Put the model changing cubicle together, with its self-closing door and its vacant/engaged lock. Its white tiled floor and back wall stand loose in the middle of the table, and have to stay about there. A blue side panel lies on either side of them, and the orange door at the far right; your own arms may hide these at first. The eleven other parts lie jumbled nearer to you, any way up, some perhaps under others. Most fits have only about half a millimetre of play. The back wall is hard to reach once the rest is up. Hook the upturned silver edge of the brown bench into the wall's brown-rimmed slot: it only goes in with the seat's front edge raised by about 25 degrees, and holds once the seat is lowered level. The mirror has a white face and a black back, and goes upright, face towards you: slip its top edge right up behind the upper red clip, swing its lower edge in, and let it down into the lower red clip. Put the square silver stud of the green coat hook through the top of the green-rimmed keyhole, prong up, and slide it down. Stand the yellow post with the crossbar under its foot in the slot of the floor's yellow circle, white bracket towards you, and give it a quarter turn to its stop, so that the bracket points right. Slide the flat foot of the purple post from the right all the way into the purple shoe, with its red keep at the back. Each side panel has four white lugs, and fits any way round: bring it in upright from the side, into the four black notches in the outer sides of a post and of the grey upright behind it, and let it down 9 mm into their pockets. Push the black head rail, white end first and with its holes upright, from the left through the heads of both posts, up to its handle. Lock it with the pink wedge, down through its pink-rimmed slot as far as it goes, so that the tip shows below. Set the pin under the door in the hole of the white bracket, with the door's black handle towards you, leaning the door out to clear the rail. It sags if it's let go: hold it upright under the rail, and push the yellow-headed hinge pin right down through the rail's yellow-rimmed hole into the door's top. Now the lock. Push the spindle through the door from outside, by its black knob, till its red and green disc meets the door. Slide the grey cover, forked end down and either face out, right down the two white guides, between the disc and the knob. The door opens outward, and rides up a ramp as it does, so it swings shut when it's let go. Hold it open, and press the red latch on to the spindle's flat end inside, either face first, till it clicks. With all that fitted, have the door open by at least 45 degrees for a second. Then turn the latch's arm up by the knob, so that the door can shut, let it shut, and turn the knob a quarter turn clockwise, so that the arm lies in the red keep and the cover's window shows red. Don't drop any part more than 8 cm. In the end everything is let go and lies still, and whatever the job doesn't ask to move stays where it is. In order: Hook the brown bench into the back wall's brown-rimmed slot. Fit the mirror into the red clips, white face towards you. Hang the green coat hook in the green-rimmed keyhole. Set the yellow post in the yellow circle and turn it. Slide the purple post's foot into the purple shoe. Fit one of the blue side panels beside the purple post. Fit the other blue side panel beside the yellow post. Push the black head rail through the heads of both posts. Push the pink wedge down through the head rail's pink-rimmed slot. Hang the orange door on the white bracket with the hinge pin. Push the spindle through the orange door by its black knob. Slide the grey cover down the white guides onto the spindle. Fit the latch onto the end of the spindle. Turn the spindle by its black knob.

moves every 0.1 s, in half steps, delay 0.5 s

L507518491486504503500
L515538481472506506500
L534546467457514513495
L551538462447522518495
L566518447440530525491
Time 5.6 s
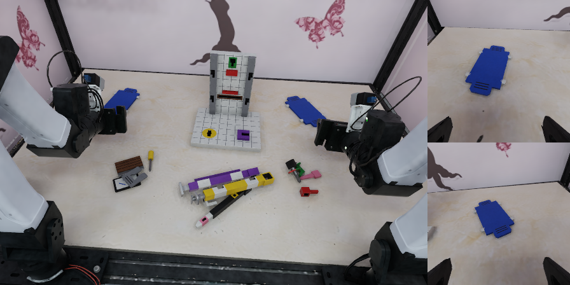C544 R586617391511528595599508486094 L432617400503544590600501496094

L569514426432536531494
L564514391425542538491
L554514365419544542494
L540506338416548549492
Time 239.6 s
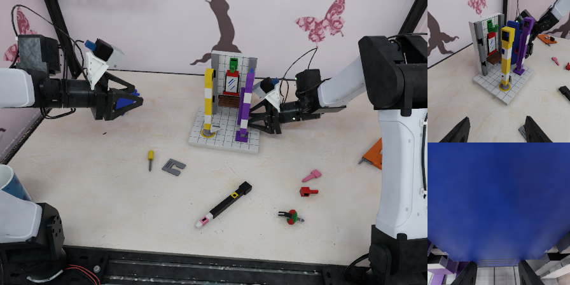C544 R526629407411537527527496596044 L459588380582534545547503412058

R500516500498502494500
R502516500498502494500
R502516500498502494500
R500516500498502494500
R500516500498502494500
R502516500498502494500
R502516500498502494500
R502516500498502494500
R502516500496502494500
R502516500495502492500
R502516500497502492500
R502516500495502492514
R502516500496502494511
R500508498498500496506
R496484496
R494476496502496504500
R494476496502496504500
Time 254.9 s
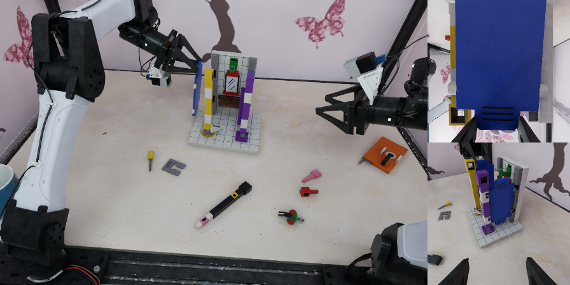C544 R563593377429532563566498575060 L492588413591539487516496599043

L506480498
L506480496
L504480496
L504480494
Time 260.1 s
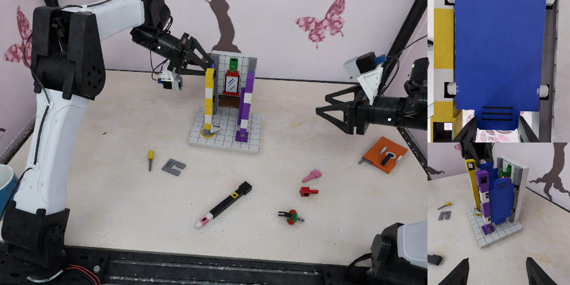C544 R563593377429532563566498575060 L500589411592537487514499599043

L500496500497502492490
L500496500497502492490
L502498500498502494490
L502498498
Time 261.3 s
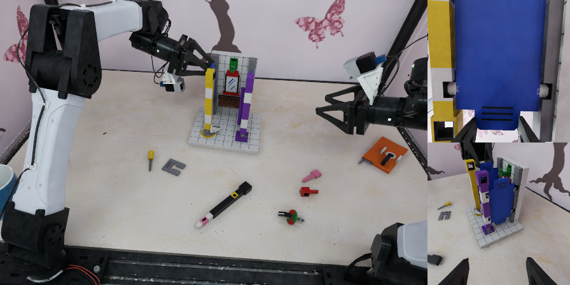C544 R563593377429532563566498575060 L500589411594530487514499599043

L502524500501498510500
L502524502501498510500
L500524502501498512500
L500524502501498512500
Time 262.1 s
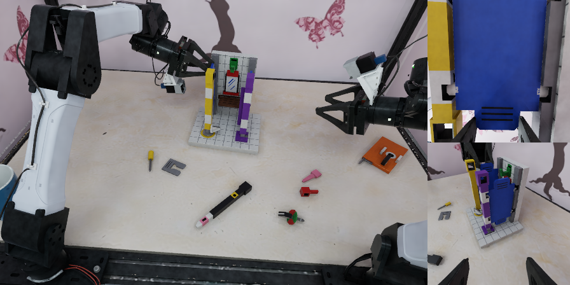C544 R563593377429532563566498575060 L500589412595528487514499599044

L500522502501496512500
L498522502501496512500
L498522502501496512500
L496520502501498510500
L496514502498498506500
L496514502
L496512502
L496512502
L496512502
L496508502
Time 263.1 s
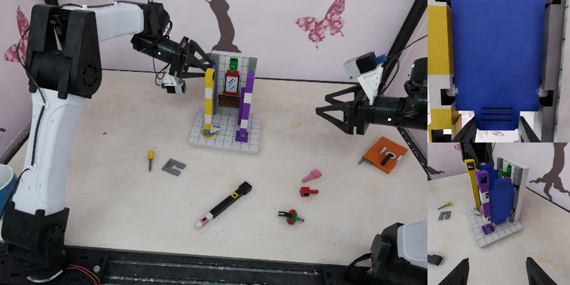C544 R563593377429532563566498575060 L501590411594530487514498599044

L496502502
hold
hold
hold
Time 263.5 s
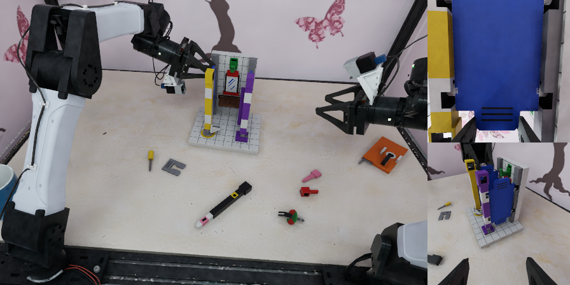C544 R563593377429532563566498575060 L501591411594532487514498599044

hold
L500500500498500498514
L500502500498500498511
L502496500500500496506
L504488498501502492500
L504488498501502492500
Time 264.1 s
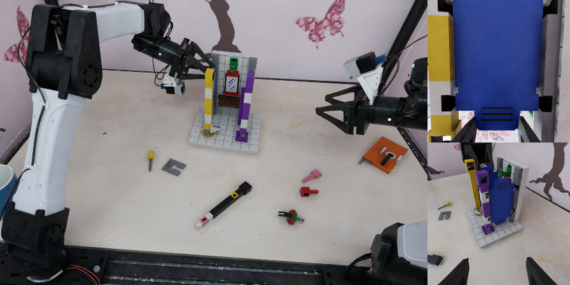C544 R563593377429532563566498575060 L501591411593533488514498599044

L504488498502502494500
L494486494
L485486489500504498500
L469478488
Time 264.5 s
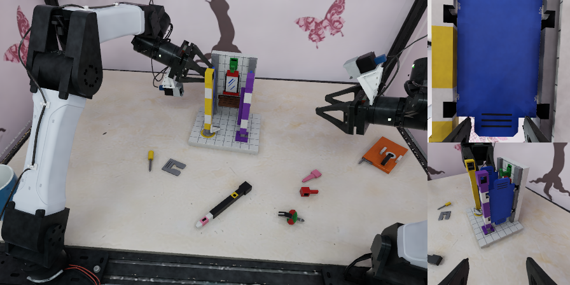C544 R563593377429532563566498575060 L500593411593536488513500599055

L455470489498504500500
L445460510504502498500
L441454521510500495500
L459464513508500495500
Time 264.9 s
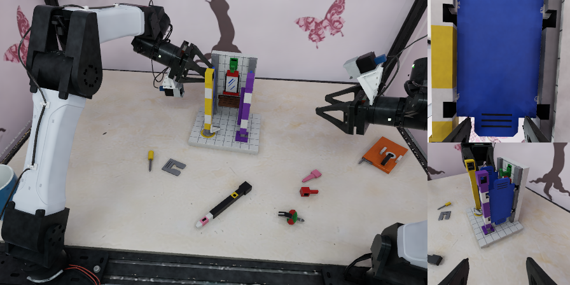C544 R563593377429532563566498575060 L500594411593535488513501599055

L478474498
L495480490
L501480492502502494500
L502480496504502494500
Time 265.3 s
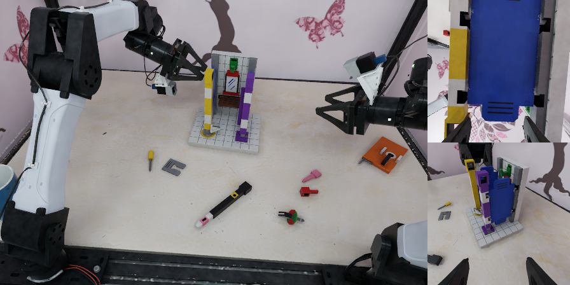C544 R563593377429532563566498575060 L494592412592536487513501599055

L502480496504502494500
L502480496504502494500
L504480496504502494500
L504480498
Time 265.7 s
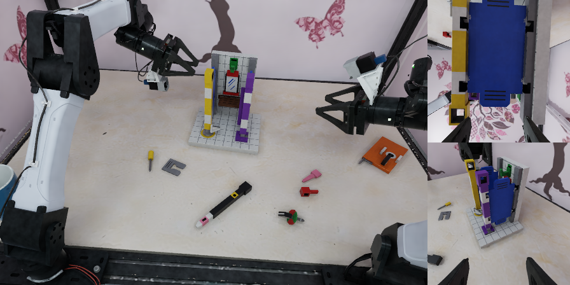C544 R563593377429532563566498575060 L489590414593536488512500599055

L502482500
L502484500
L500488500
L500494498
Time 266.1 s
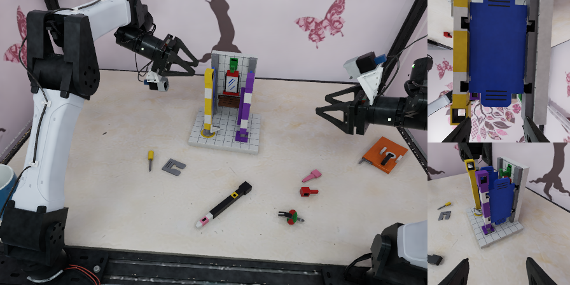C544 R563593377429532563566498575060 L490590413593536488513500599055

L500496500
hold
hold
hold
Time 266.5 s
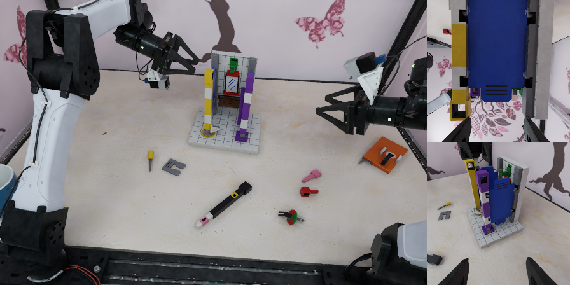C544 R563593377429532563566498575060 L490589413593534488514499599055

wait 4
R490516501495496490500 L494494504520504500500
R480530500493494483500 L491492509540508499500
R452554498487482467500 L481484510570514497500
R425572492486472453500 L469480510594518497500
R400590480485458437493 L452478506616520499500
R393602466486450425493 L442480506633522502500
R396604448490440419491 L440486501641522507500
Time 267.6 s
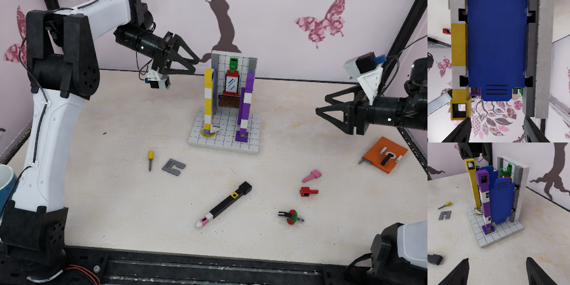C544 R563593377429533562565498576060 L490588413593534488514496599055

R405604435495432414495 L442490500645524511500
R422598420501426412494 L445496494646524515500
R433592409505420411500 L445500492646524519500
R448582402509416415500 L445508486646522525500
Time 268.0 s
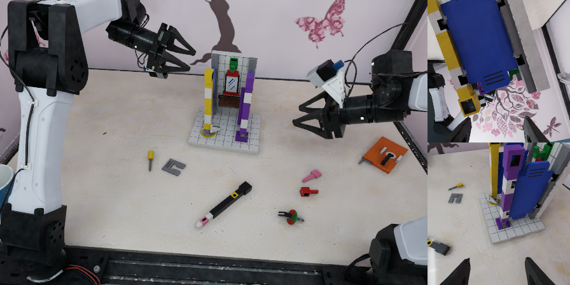C544 R548602375426550545548492587055 L486584412594533493522458588055

R460572401514412417500 L445508484649522529500
R475560410515420429500 L446510480649522533500
R484548419515428437500 L448512480649522537500
R498534442512448453500 L450520476648520541500
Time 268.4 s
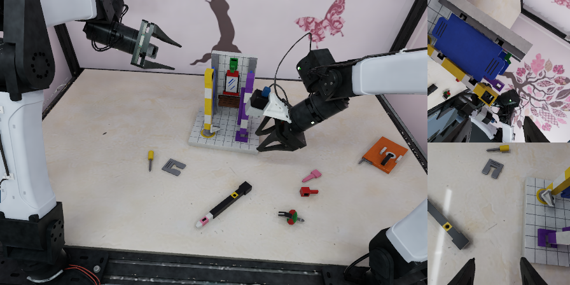C544 R528616365438577516505483598047 L478579408594535504529415544055

R501522458509462465500 L452524474646518545500
R512514479506478477500 L454528469644516549504
R517510491505488482500 L455528467642514551500
R522508494503494486500 L459530469626512548500
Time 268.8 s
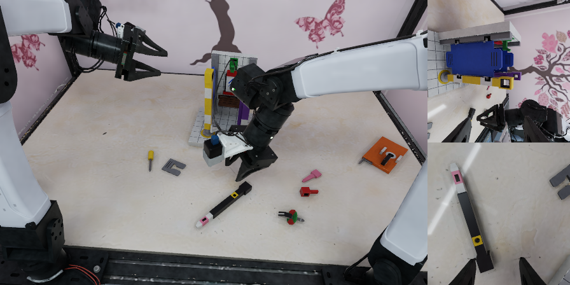C544 R515625350464593499455483588046 L471578399592536517539409482055

R520508494501496486500 L462532473610508546500
R517508493501496488500 L471528486581502536500
R517508493501496488500 L475528492554498526500
R513506493499496490500 L483520507535496517500
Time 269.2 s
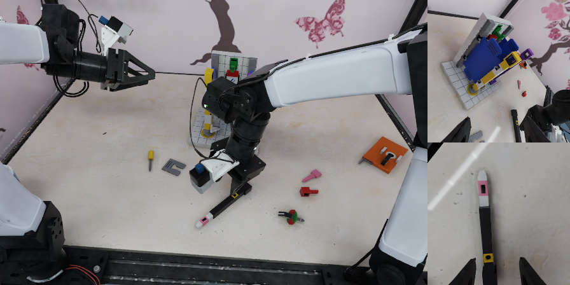C544 R512627344475597498438486577046 L465582387588536530546444431058

R512506493499496492500 L483514515523494514500
R508504497 L485512519517494511500
R502500500 L487512519513494509500
L487512519511492507500
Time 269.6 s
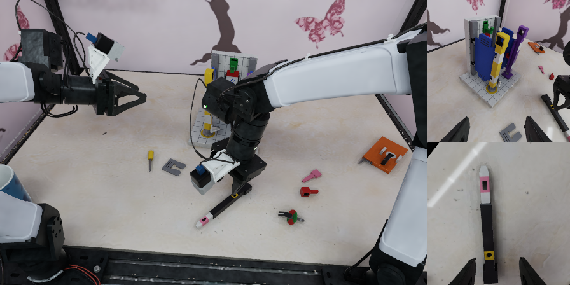C544 R513627344477597498437487576046 L462586378585534540546487412059

L487512519511492507500
L489512515507494508500
L491508511504496506500
L495506508
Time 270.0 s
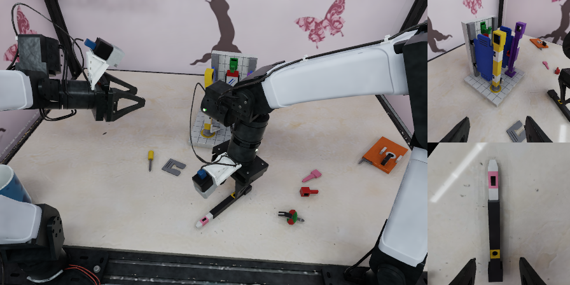C544 R515628343481598498435489575046 L461587377584533542546496411059

L498504504
hold
hold
hold
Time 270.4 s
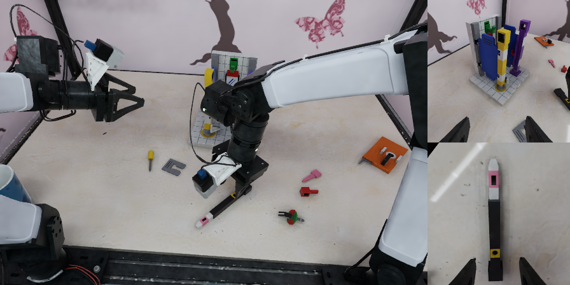C544 R515628343482598498435489575046 L460588378583534545548501412059

hold
R494510500500500502500
R488520501502502504500
R486538497
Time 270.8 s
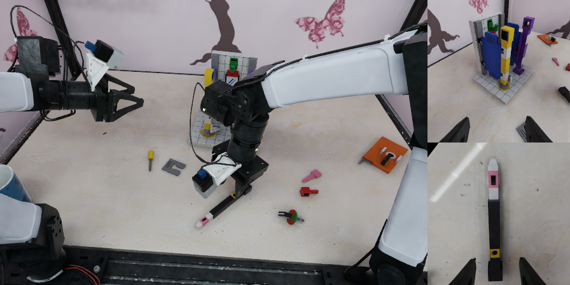C544 R515628343482598498435489575046 L460588379582534547549503413059

R488550495
R497556488498502500500
R501554490
R503538492
R505528492498504500500
R506518494
R504514494
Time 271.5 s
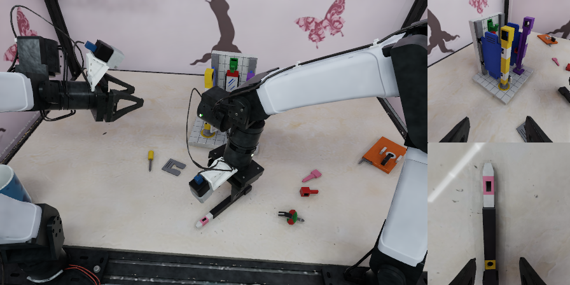C544 R513632343481598498434488574046 L460588379582534547549503413059

R505514492
R507512491
R507512491
R507512491
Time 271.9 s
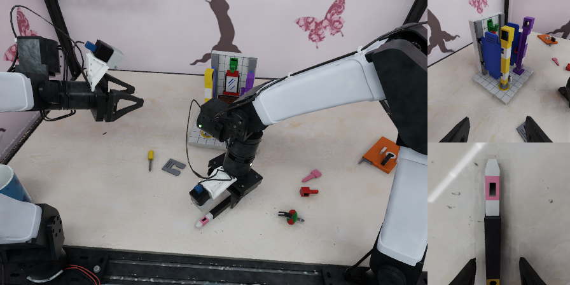C544 R513637342481598498434488574046 L460588379582534547549503413059

R506510494
R502504496
hold
hold
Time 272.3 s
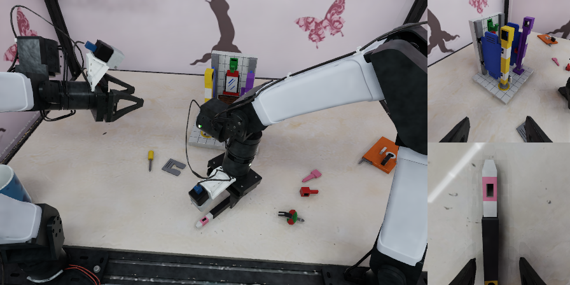C544 R512637342481598498434488574046 L460588379582534546549502413059

hold
R500500498498500500460
R500500498500498500460
R500500500500498500475
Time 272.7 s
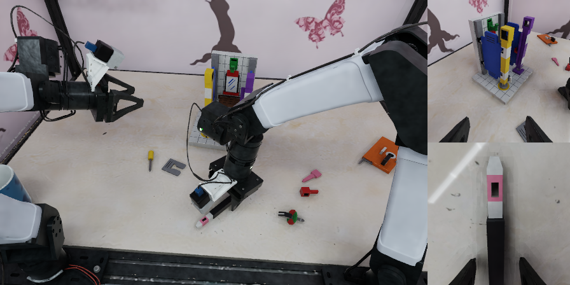C544 R513639342481598498435489575046 L460588379582535546549502413059

R502500500500500500487
R502500500500500500487
R500500500500498500487
hold
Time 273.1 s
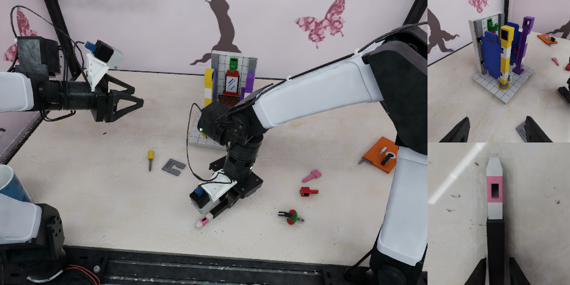C544 R513639342481598498435489575020 L460588379582535546549502413059

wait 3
R504496498498500498490 L508496499489496493500
R508490495 L516494501479490486500
R511474491496500494490 L538488493460486475500
R515458489496500494490 L555482488449482468500
R519428492496508494490 L572478476435480461492
R516400501500512498490 L580478470424476456492
R525368518506534504490 L584476465418476452491
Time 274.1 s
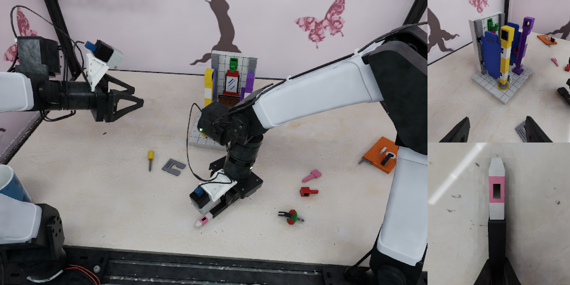C544 R513639341481598497435489575014 L460588379582534546549499413059

R540352529510556505490 L581472464418474452500
R556352546515586509490 L576470468428476455500
R561356559517610511490 L574470474439478459500
R548374573519626517490 L565478491457482469500
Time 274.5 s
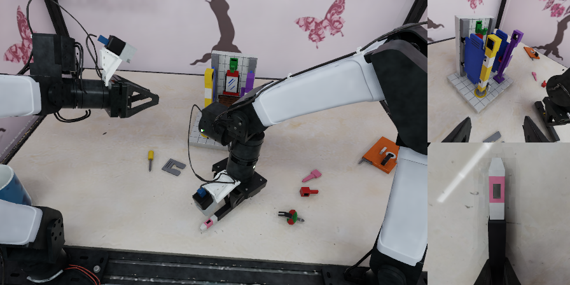C544 R516636339486599494434496575014 L471585374587532538548470417054

R530386582520638521490 L558486502472484478500
R509400590518642529490 L541496515487486487500
R498408598519644537490 L528504520496490494500
R486410603518644547490 L512500523502490496500
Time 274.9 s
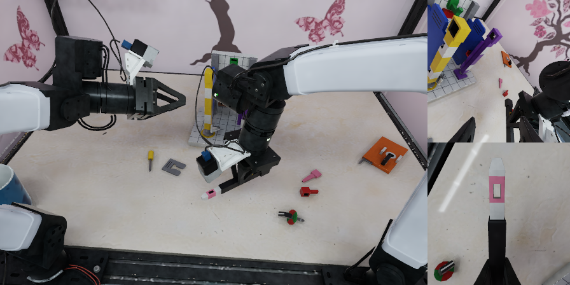C544 R520617343480598502456489589014 L486582365592528529540432438047

R476406610522642554490 L504494522506490496500
R465402615521640565490 L501486518508490495500
R457402618522638571490 L501486516508492495500
R453404616518632577490 L499488516508492497500
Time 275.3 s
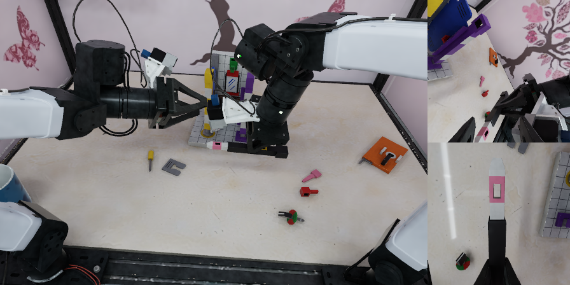C544 R525604351481596521516482597014 L496581362594524525534419452047

R449408614516628581490 L499488516508492497500
R454412602516612577490 L499490514508494497500
R455412590518596571490 L501494510506496498500
R463420571518570557490 L500498504
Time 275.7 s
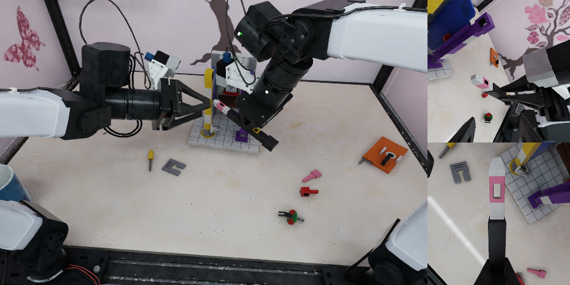C544 R521596361482591536574488567014 L497582363593525526534418454047

R470426556519548543490
R481436546520530529490
R485440539522520520490 L500506498
R487442535521514516490 L500506496
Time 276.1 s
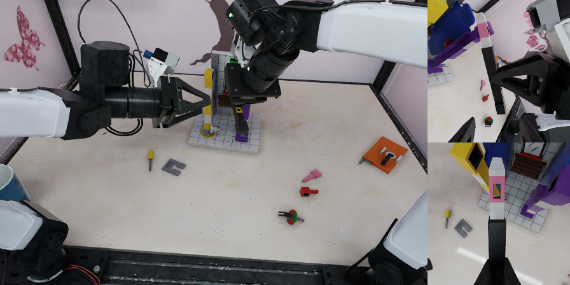C544 R515591373482586548598512516014 L497581364593523529535419453047

R487442533521512514490 L500506496
R488444531521510514490 L500506498
R488444531521510512490 L500504498
R490450527519508511490
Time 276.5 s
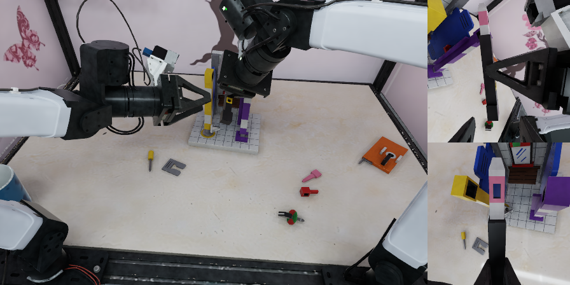C544 R511589377481584551597525495014 L497580365593522530534420452047

R494462521515506509490
R497478510508502505490
R500492504
R502496500
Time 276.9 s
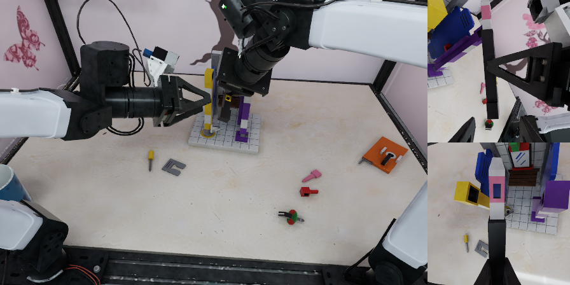C544 R511587378481582554596527493014 L497581365593522530535419452047

R502498498
R502498498
R502498498
R502498498
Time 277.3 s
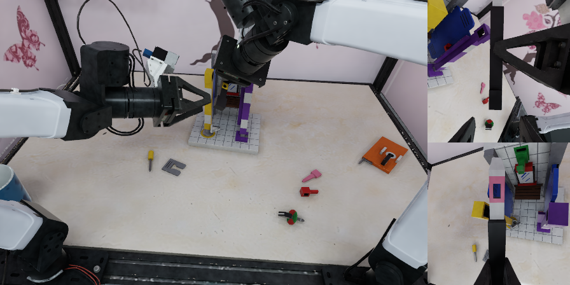C544 R509582382479577560595531492014 L497581365593522530535419452047

R502498498
R502498498
R502498498
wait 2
L508500503502502500500
L515500509506504502500
L527504516506504502500
L536498523510504499500
L540484525514502497500
L540470529516500495500
L534462527517498493500
L528464526515498493500
